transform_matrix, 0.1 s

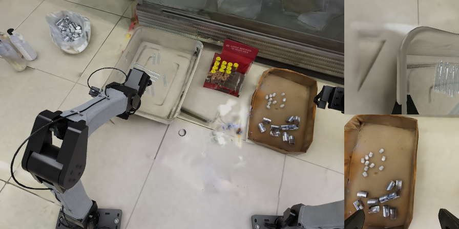R 364 -449 187, 45 -6 -89, -22 -97 -5, 90. L 396 265 73, 40 44 -80, 91 -28 30, 6. Camera -2 52 800, 45 1 -90, 4 -100 1
right matrix: 0.866 -0.220 0.449 0.364 -0.218 -0.974 -0.057 -0.449 0.450 -0.049 -0.892 0.187; gripper: 0.090
left matrix: 0.093 0.912 0.399 0.396 0.852 -0.280 0.443 0.265 0.516 0.298 -0.803 0.073; gripper: 0.006

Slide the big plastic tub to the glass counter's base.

right matrix: 0.866 -0.220 0.449 0.364 -0.218 -0.974 -0.056 -0.449 0.449 -0.049 -0.892 0.187; gripper: 0.092
left matrix: 0.095 0.909 0.406 0.396 0.856 -0.283 0.432 0.263 0.508 0.306 -0.805 0.075; gripper: 0.000
